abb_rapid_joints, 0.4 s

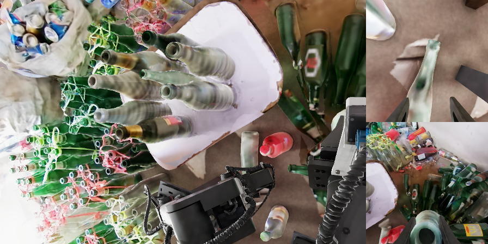R joints 7 65 65 -41 -1 -1, 331 -154 259, 75 12 -65, 16 -99 0, 30. L joints -53 134 25 3 12 104, 43 85 -176, -32 9 -94, -37 90 22, 53. Camera 346 -132 694, -13 49 -86, 16 -85 -50
T_ROB_R: MoveAbsJ [7.3,64.5,65.0,-41.0,-1.4,-1.2], vmax, fine, tool0;
T_ROB_R: g_MoveTo 30.2;
T_ROB_L: MoveAbsJ [-53.3,134.1,25.5,2.7,11.6,104.2], vmax, fine, tool0;
T_ROB_L: g_MoveTo 53.4;

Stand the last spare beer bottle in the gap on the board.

T_ROB_R: g_MoveTo 24.6;
T_ROB_L: MoveAbsJ [-57.5,137.7,28.4,-0.6,14.5,106.4], vmax, fine, tool0;
T_ROB_L: g_MoveTo 54.2;
